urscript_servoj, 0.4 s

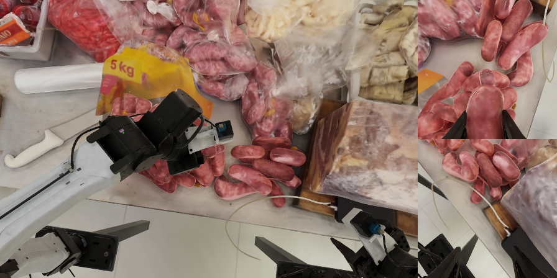R joints -39 49 49 -88 -35 -88, 140 -296 167, 38 44 -81, 76 -65 1, 60. L joints -40 94 76 -48 14 25, 269 26 144, 14 -45 -88, -93 -36 3, 39. Camera 155 -7 777, 22 3 -98, 14 -99 1
servoj([-0.6763, 0.8619, 0.8622, -1.5440, -0.6163, -1.5418]) # right
rq_move(93) # right
servoj([-0.7036, 1.6483, 1.3270, -0.8315, 0.2519, 0.4339]) # left
rq_move(150) # left

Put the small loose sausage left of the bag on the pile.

servoj([-0.8983, 1.9788, 1.6358, -0.7587, 0.2723, 0.4668]) # left
rq_move(159) # left
